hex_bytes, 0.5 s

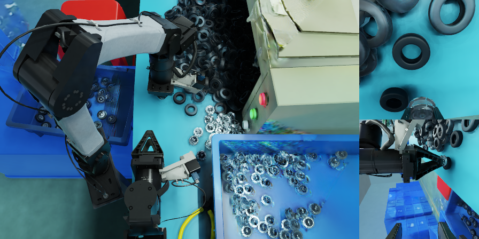R -68 612 205, -2 20 98, 0 98 -20, 39. L -48 693 372, -4 100 -4, -7 -5 -100, 22. Camera 744, 0 92 38, 100 0 0

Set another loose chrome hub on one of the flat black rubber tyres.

80080080080080080092077E7587F97F57FF3E3E12
